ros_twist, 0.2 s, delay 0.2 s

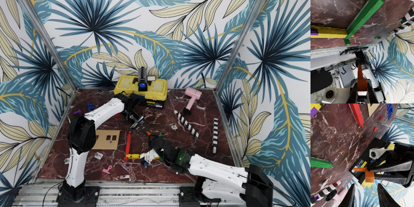R 229 -62 174, 74 40 -54, 23 60 77, 32. L 274 -33 162, -48 -70 -54, 62 -70 35, 13. Camera -109 -63 898, 62 -1 -79, 0 -100 2

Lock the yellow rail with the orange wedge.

right_twist: {linear: {x: 0.000, y: 0.000, z: 0.000}, angular: {x: 0.03, y: -0.02, z: 0.00}}
right_gripper: {position: 0.032}
left_twist: {linear: {x: 0.000, y: 0.000, z: 0.000}, angular: {x: 0.00, y: 0.00, z: 0.00}}
left_gripper: {position: 0.000}
